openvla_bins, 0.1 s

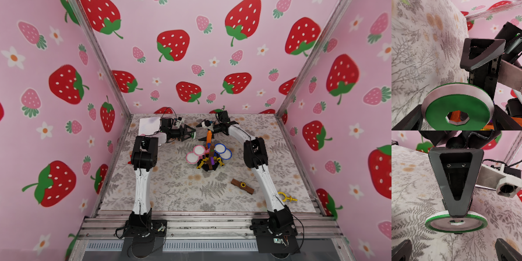R 23 15 1027, -96 23 15, -15 -88 45, 95. L -24 18 1029, 95 -1 32, 28 -44 -85, 79. Camera 886, -1 -63 -78

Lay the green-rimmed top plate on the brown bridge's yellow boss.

128 128 128 128 128 128 255 128 128 128 128 128 128 201
